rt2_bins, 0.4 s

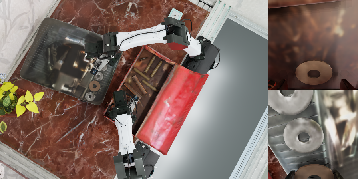R 360 -61 109, 18 2 -98, 98 -10 18, 51. L 153 150 26, 0 9 -100, -100 5 0, 70. Camera 102 123 1292, 6 -10 -99, -86 -51 0

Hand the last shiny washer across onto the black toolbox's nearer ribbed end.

0 128 128 124 128 128 128 148 128 128 121 128 128 128 63
